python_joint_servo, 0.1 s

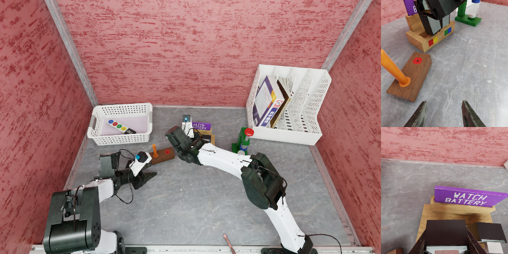R joints 50 132 106 -21 44 30, 464 59 119, 85 -9 -51, -3 -99 12, 44. L joints 8 83 27 8 54 42, 308 217 80, 51 -74 -45, -82 -57 0, 45. Camera -128 71 884, 64 -2 -77, 0 -100 2
right.servo_j([0.871, 2.307, 1.855, -0.369, 0.767, 0.524])
right.gripper.move(0.044)
left.servo_j([0.145, 1.444, 0.464, 0.138, 0.939, 0.741])
left.gripper.move(0.045)

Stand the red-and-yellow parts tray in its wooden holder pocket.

right.servo_j([0.855, 2.374, 1.980, -0.418, 0.780, 0.576])
right.gripper.move(0.000)
